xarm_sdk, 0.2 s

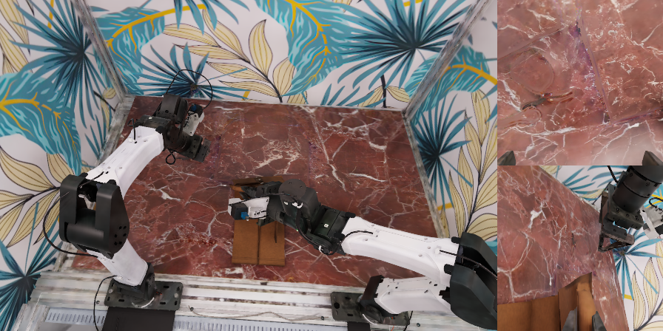R 228 46 214, 55 75 -37, 64 -10 76, 11. L 401 217 152, 45 -17 -88, -35 -94 1, 93. Camera -126 31 884, 54 1 -84, 5 -100 2
right.set_servo_cartesian([227.8, 45.9, 214.2, 116.0, -32.6, 129.2])
right.set_gripper_position(103)
left.set_servo_cartesian([401.1, 216.8, 152.5, 179.5, -28.6, -20.1])
left.set_gripper_position(847)

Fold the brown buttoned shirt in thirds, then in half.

right.set_servo_cartesian([207.7, 48.6, 196.9, 112.6, -30.5, 130.7])
right.set_gripper_position(0)
left.set_gripper_position(850)
